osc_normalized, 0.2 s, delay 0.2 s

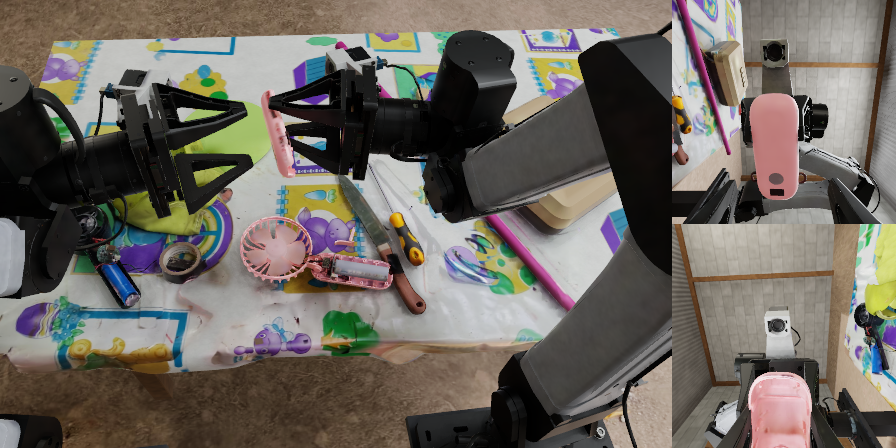R 293 -13 214, 13 99 2, -4 3 -100, 39. L 263 32 222, 24 -97 -1, 0 -1 100, 65. Camera -84 -1 570, 57 -12 -82, -12 -99 6

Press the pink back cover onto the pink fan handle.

[0.004, 0.001, 0.003, -0.005, -0.004, 0.000, 0.30, -0.002, -0.002, 0.001, 0.000, 0.000, 0.000, -0.39]
